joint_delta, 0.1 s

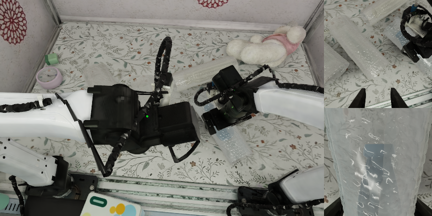R joints 31 86 45 -38 1 4, 236 -161 45, 19 9 -98, 46 -89 1, 92. L joints -81 81 72 -61 -33 -65, 136 19 212, 59 -20 -78, -22 -97 8, 35. Camera -121 3 692, 52 4 -85, 8 -100 0

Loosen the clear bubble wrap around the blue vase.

R494506495500493489499 L500499497497487497501
